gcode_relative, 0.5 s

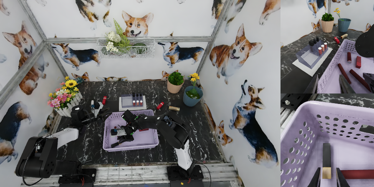R 186 80 39, -33 64 -70, 92 37 -9, 25. L 329 143 168, 52 -83 -19, -85 -53 2, 35. Camera -129 -44 889, 64 -2 -77, -3 -100 0

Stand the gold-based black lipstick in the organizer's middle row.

T1 G91 G1 X-0.7 Y1.1 Z-1.6 A0.0 B-0.1 C-0.2 S24.8
T2 G91 G1 X0.0 Y0.0 Z0.0 A0.0 B0.0 C0.0 S34.9
